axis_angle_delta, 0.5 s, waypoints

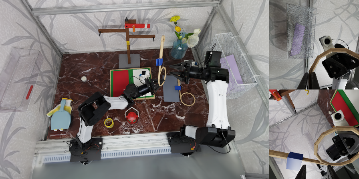R 278 -206 367, 41 86 -30, -51 -6 -86, 35. L 279 -173 260, 27 -92 27, 6 30 95, 7. Camera -135 4 987, 45 -2 -89, -7 -100 -1

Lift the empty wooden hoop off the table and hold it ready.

right position: 1.6 2.8 -1.0; rotation: -0.33 0.15 -0.93 2.3; gripper: 3.4
left position: 0.0 -0.1 -0.1; rotation: 0.83 0.40 -0.39 0.4; gripper: 0.0
